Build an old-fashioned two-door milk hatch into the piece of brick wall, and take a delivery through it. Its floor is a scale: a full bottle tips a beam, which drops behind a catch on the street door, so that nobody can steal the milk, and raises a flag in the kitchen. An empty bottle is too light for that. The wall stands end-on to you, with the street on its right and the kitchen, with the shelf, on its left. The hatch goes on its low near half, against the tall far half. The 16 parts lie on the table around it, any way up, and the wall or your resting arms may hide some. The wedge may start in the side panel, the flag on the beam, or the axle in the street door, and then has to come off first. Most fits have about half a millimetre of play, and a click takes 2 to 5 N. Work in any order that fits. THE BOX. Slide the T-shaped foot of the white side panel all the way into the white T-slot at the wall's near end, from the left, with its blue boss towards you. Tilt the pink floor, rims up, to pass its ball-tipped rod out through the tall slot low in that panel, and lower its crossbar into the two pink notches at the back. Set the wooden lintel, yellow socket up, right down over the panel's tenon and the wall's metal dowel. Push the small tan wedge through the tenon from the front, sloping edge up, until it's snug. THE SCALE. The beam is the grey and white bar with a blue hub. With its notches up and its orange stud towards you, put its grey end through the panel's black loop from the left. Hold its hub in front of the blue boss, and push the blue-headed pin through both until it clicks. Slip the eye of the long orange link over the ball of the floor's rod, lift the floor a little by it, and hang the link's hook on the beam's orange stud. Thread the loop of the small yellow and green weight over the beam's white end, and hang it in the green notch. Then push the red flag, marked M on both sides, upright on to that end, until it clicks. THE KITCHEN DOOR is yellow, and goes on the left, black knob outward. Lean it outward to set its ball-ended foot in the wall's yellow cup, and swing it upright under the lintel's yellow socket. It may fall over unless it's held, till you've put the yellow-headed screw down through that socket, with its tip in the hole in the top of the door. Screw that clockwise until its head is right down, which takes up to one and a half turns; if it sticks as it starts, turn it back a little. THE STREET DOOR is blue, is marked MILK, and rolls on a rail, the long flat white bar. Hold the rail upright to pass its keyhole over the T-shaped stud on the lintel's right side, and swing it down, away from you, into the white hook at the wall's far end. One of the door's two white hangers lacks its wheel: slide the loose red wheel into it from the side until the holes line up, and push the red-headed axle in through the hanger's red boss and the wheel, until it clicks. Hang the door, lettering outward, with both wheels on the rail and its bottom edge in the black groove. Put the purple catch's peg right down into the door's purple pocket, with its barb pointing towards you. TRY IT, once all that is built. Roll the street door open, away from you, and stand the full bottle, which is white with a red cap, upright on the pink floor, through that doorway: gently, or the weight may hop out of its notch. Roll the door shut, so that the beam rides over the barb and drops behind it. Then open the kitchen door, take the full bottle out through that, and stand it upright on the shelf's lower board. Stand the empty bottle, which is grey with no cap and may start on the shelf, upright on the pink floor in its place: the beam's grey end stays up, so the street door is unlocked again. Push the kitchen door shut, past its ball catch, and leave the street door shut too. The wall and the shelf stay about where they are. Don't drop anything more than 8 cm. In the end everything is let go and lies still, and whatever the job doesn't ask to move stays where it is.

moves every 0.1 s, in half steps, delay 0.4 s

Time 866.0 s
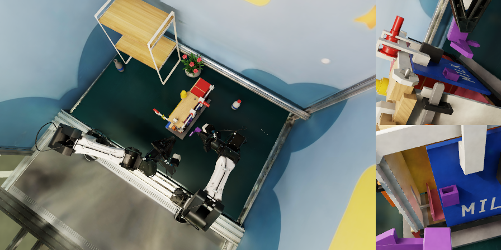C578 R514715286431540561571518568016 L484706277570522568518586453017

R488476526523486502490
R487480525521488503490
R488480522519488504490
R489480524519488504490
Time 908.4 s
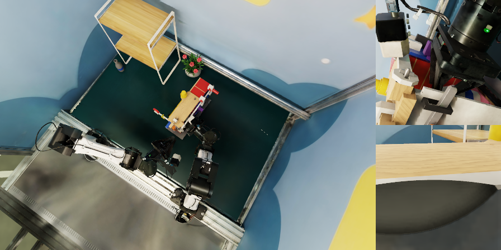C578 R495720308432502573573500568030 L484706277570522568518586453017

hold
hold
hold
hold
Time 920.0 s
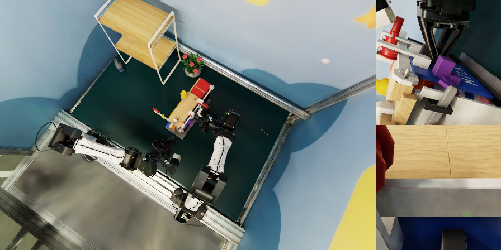C578 R510717308423532555559501581029 L484706277570522568518586453017

R494494490
R491494489
R490494488
R491494489
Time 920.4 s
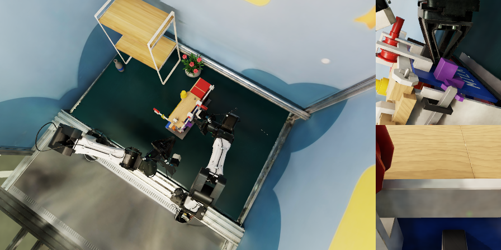C578 R508717306423533555558501581029 L484706277570522568518586453017

R490494488
R490494488
R490494488
R490494488
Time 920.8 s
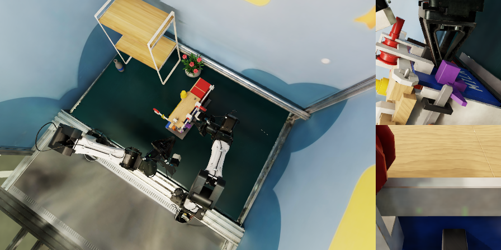C578 R507717304423533555559501581029 L484706277570522568518586453017

R491494489
R491494489
R494494494
R495494496
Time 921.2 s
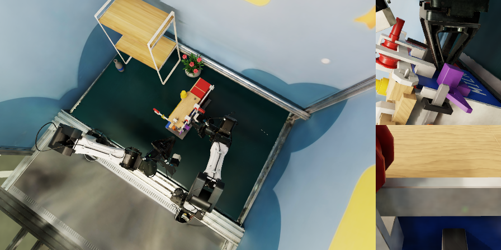C578 R505717302423533555559501581029 L484706277570522568518586453017

R495494496
R495494496
R495494496
R495494496
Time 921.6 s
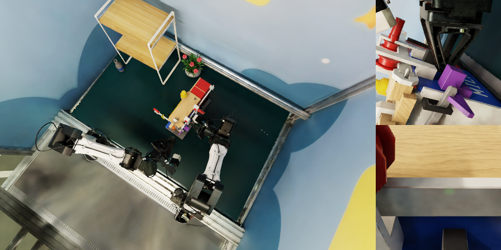C578 R505717301424533556559500581029 L484706277570522568518586453017

R495494496
R495494496
R495494496
R500500500500500500500
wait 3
R511494495499498503500 L480492506503508493500
R525488491498498504500 L460486511508518490500
R523488492 L435488517511524491500
R516490492499496506500 L429476514509528487500
R510502494499496506500 L433470514508528486500
R519496485499496506500 L432480512510532489500
R528492473497496507500 L431494511510536494500
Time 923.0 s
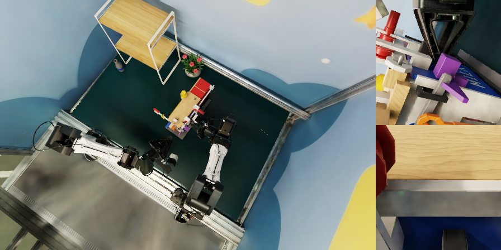C578 R505717301424534555559500581029 L479709278572522565515588455017

R534490464496496509500 L432502508512536497500
R543490459496498509528 L447504505512544497500
R547488458495498508528 L460506504512552500500
R553490471498500504537 L475506506513556499500
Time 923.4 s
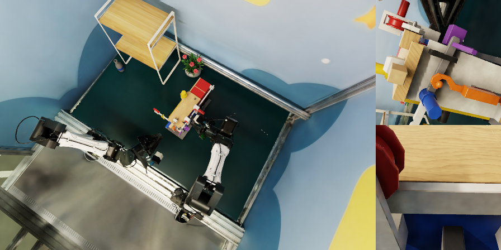C578 R506715300424535555558499581029 L468708280580518557512589456017

R553494483499500503522 L487504499513560499500
R545504485499502503525 L499506491516560499500
R540510489498502501514 L503504486518560498500
R530512495498502501508 L505498482520560494500
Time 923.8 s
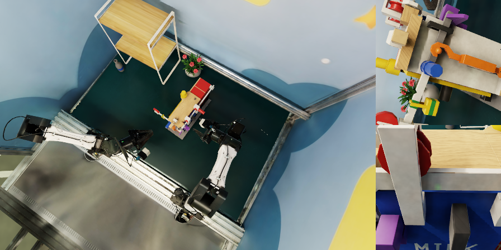C578 R513710294423533554558500582062 L455710286589515542504591459017

R523514502 L505490482521562489500
R518518505 L505494482523562488505
R518518505 L504494483526562486505
R518518505 L502494485528564485506
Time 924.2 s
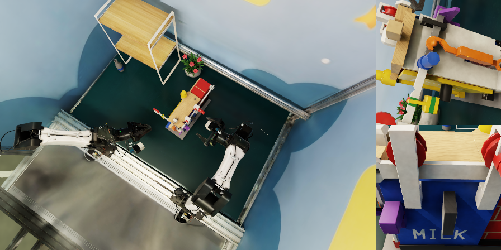C578 R518708291423533555558499581091 L454712291596515525495593463017

R518518505 L501492490530564481500
R517516504 L502488496531564478500
R511508502 L503484501532562475500
R506500501 L502488503532562472505
